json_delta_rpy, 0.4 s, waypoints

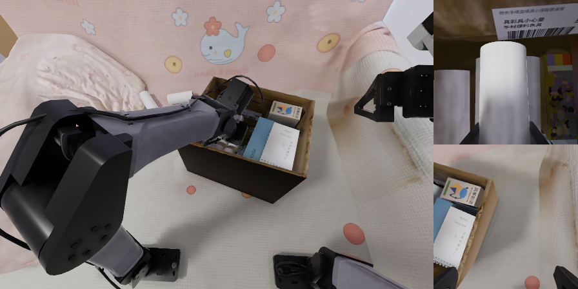R 270 -266 327, 49 1 -87, 0 -100 0, 92. L 373 -5 78, 44 -17 -88, -37 -93 0, 38. Camera 50 19 565, 49 4 -87, 5 -100 -1

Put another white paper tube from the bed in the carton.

{"right": {"position": {"x": -0.1, "y": 0.1, "z": 0.1}}, "left": {"position": {"x": 3.7, "y": -0.7, "z": -1.2}, "rotation": {"roll": -0.7, "pitch": -1.7, "yaw": 1.3}, "grip": 0.38}}
